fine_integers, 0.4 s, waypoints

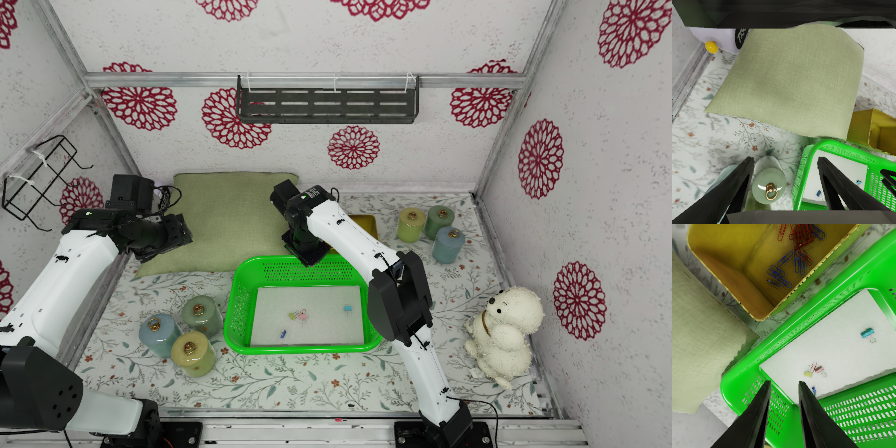R 374 -3 151, 20 10 -97, -65 -73 -21, 29. L 362 292 234, 55 -2 -84, 33 -91 24, 70. Camera -143 -77 861, 67 0 -75, 0 -100 1
37431,-275,15139,-27611,10701,-2272,2884,36191,29175,23353,28249,5947,8338,7007

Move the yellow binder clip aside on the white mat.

28823,3473,5236,-28468,13407,-1435,2888,36165,29154,23344,28252,5936,8312,7044
